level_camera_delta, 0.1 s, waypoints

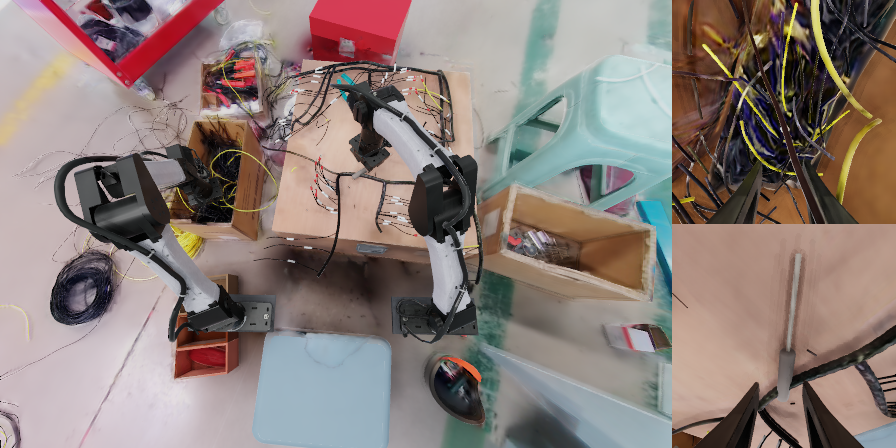R 87 674 379, 0 100 0, 62 0 -78, 39. L -418 812 324, -5 99 12, 93 0 36, 35. Camera 1011, 0 96 28, 100 0 0

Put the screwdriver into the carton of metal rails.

R502518494498501499499 L500410500506500502516
